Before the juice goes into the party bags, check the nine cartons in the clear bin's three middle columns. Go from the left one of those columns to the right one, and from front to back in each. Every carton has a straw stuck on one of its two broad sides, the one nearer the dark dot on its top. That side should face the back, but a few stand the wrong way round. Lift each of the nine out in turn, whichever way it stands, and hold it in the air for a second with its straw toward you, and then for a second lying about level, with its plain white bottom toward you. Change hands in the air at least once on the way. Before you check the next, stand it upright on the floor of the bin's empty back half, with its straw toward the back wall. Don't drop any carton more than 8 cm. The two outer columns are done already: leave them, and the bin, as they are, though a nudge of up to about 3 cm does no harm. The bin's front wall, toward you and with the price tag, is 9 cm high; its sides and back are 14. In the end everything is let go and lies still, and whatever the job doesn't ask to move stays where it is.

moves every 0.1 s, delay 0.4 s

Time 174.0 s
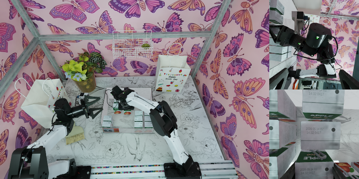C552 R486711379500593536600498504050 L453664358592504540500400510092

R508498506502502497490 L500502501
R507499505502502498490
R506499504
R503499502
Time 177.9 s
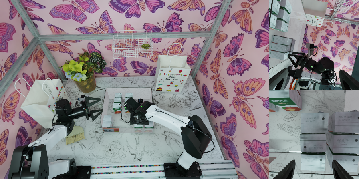C552 R506701348493595529600507501063 L452668358591506541499401517092

hold
hold
hold
R501502500
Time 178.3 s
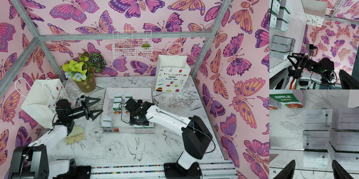C552 R505701346491596527600509502063 L452668358591506541499401517092

R501504500499501498500
R501512500497501496500
R501520500496500494500
R501528500494500492500
R501533500493501491500
R499527501494501492500
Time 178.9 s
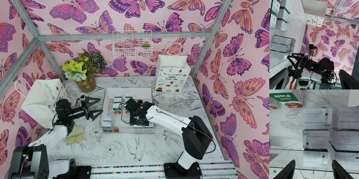C552 R505701346491596527600509502063 L452668358591506541499401517092

R498518503496501495500
R497509504498501497500
R497504504
R497503504
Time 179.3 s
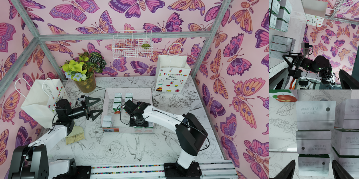C552 R505708345497598522600503501063 L452668358591506541499401517092

R498503503
R498503503
R499503502
hold
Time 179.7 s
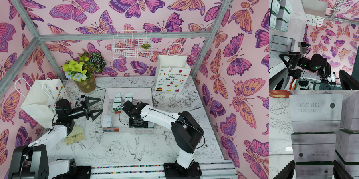C552 R505711346499598520600501500063 L452668358591506541499401517092

hold
hold
hold
R502500500500500499493
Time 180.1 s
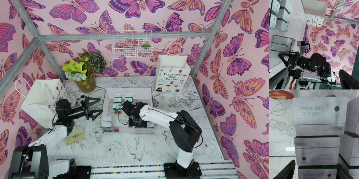C552 R504711346499598519600501500063 L452668358591506541499401517092

R502500500500500499493
R501500500501500499486
R500500500501500500486
R498496500500500501486
R498492500500500501486
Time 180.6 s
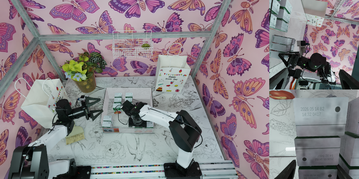C552 R504711346499598519600501500059 L452668358591506541499401517092

R498473501500499501486
R497453501501499501493
R498432500501499501493
R501420497500500501493
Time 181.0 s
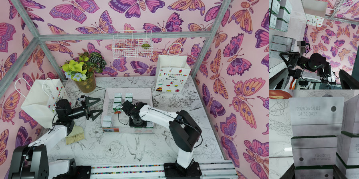C552 R505711346501598519600499500050 L452668358591506541499401517092

R505424495500496501490
R508433493499493501490
R506456492499476505490
R503472491499460509490
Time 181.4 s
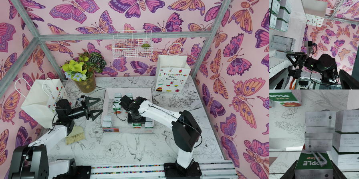C552 R502699348500598520600500500050 L452668358591506541499401517092

R496483492503442516490
R490483496509430522490
R480481500519423528490 L501500500
R471477503528419534490
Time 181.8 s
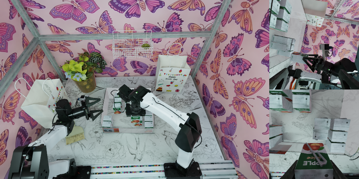C552 R500680349494598521599504511050 L452668358591506541499401517092

R466475503537420537490 L506500500
R463471504544421540490 L510500501
R463467504553425543490 L515500501
R463462504559429546490 L517500503
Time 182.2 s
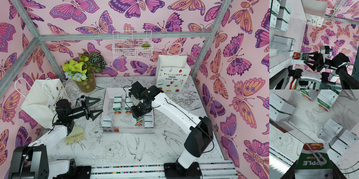C552 R503680348470595510575517564049 L452668358591506541499401517092

R465458503566436548490 L515500504499497500500
R466454502572441551490 L514500505499496500500
R469451500577449553490 L508500506499496500500
R474448499581455554490 L505500506499496500500
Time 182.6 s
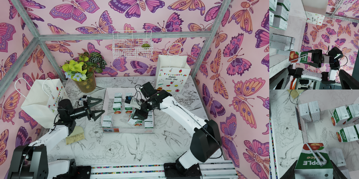C552 R497682349438578502511506599050 L456668357592506538500401517092

R481448498580464552490 L501499506500496499500
R487448498578471550490 L500498505500497499500
R493456495565478542490 L500498504
R498463492554483534490 L500499503
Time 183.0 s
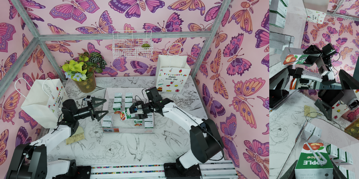C552 R490682350413548497471453583050 L461669357592507538500402517092

R502466489543486526490 L500499503
R505467488532489520490 L500500502
R506469489523492514490
R507475490516495509490
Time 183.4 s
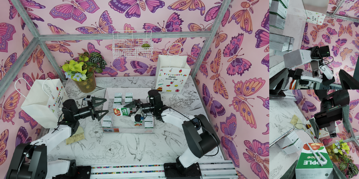C552 R484677353402518495481413546050 L461669358592507539500402517092

R506483491512496506490
R506488492509497504490
R506489493508497504490
R505490495506498503490
